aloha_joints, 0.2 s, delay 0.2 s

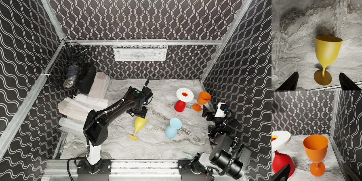R joints -41 76 18 51 -40 -3, 324 -448 179, 99 -3 -10, -3 -100 -2, 95. L joints -45 110 101 -75 -5 -25, 284 49 153, 12 0 -99, -33 -94 -4, 70. Camera -120 56 908, 63 0 -78, 0 -100 0
[-0.783, 1.917, 1.756, -1.317, -0.084, -0.430, 0.73, -0.721, 1.318, 0.312, 0.889, -0.693, -0.050, 0.99]

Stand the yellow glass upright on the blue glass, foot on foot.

[-0.791, 1.962, 1.794, -1.335, -0.014, -0.384, 0.73, -0.721, 1.314, 0.309, 0.889, -0.693, -0.050, 1.00]
